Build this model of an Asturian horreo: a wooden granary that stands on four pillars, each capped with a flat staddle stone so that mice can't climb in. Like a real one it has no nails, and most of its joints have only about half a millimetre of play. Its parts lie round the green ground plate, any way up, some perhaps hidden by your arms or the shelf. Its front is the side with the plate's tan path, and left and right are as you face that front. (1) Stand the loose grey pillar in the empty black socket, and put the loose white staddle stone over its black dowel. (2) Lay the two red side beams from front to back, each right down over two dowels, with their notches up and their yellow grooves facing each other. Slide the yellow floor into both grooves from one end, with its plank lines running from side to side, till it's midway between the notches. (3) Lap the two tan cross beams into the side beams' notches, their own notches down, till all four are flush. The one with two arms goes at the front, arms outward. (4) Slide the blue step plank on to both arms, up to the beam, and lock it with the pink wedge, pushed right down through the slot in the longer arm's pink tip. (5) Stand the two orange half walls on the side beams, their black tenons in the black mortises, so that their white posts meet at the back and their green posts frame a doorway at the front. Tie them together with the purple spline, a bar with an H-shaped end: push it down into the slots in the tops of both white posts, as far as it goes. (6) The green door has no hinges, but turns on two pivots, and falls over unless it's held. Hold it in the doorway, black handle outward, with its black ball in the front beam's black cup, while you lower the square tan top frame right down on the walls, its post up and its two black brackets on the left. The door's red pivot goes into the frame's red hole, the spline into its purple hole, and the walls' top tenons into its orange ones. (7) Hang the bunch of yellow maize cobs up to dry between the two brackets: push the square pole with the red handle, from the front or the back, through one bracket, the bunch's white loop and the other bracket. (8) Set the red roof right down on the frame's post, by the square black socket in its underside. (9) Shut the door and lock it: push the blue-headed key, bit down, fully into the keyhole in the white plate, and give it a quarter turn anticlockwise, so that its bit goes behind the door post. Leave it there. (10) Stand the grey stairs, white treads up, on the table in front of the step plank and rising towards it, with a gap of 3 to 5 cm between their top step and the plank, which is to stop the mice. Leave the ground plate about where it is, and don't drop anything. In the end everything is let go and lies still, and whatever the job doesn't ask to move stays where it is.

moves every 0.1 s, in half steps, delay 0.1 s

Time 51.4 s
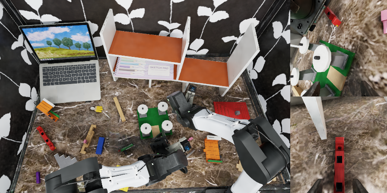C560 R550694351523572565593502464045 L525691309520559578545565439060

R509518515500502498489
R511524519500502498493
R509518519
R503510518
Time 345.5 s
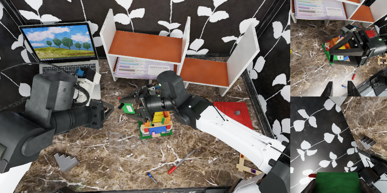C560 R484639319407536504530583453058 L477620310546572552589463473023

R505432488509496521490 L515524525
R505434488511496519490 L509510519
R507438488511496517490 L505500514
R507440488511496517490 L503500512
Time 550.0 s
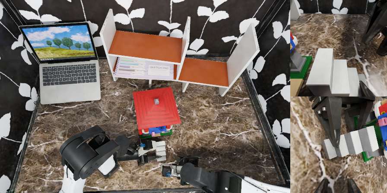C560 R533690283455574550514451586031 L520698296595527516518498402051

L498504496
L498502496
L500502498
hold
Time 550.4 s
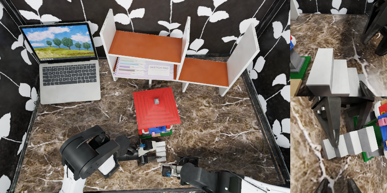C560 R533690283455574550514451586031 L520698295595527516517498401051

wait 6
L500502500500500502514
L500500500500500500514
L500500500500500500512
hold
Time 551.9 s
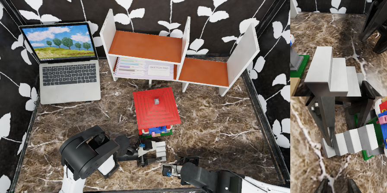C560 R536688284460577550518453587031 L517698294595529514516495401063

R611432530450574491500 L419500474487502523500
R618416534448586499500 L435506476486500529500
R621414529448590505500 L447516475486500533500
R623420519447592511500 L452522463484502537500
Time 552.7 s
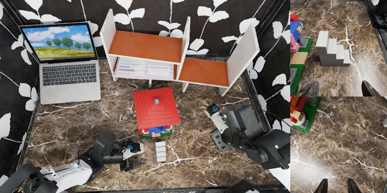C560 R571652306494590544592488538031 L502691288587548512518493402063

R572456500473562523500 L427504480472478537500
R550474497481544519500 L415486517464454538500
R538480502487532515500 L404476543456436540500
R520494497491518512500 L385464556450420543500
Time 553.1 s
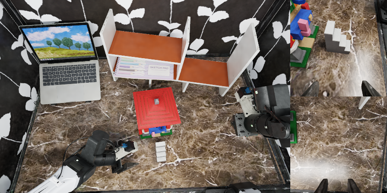C560 R583644309499592540600497509031 L492685291577560522536487407063

R504500494492508508500 L371458553447412545500
R492508492492502506500 L354452534445406547500
R492508494492500506500 L343446518445404547500
R492508496494500506500 L334438497447402545500
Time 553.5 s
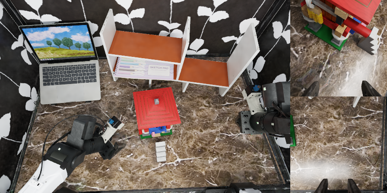C560 R584643309499592540600499505031 L473672303551577538575482436063

R492508496494500506500 L331432481451404545500
R494506496494500504500 L340432465456410544500
R496504498 L350432456458416540500
L376442455466432532500
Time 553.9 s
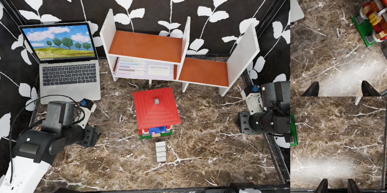C560 R584644309497593537600501506031 L450656305519589542597490479063

L398450460475444527500
L428464470483460519500
L445468483489472515500
L465482488491482512500
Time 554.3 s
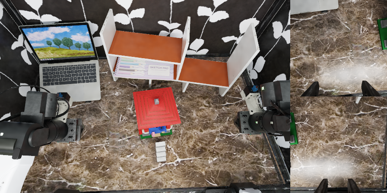C560 R583644309497593536600501505031 L438647303502592539600497501063

L474492491494488508500
L482500491494492508500
L484502493494494506500
L486500493496496506500
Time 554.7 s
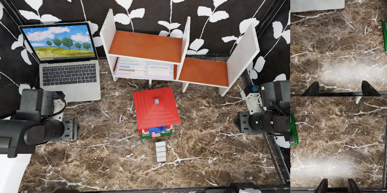C560 R583644309497593536600501505031 L437646302500593538600498505063

L486500495496496506500
L488498497498496506500
L492498500
L496500500
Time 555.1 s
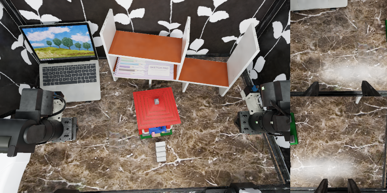C560 R583644309497593536600501505031 L435646302497593536600500506063

hold
hold
hold
hold
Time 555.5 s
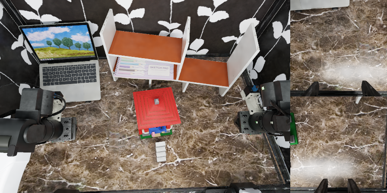C560 R583644309497593536600501505031 L435646302496593536600501507063

hold
hold
hold
hold
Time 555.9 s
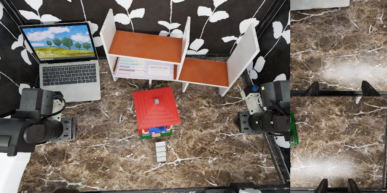C560 R583644309497593536600501505031 L435646302496593536600501507063

hold
hold
hold
hold
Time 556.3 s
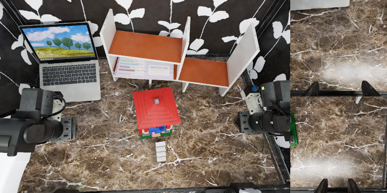C560 R583644309497593536600501505031 L435646302496593536600501507063

hold
hold
hold
hold
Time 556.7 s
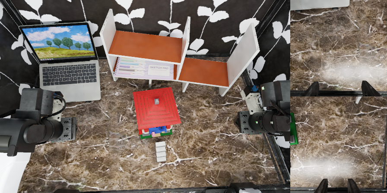C560 R583644309497593536600501505031 L435646302496593536600501507063

done
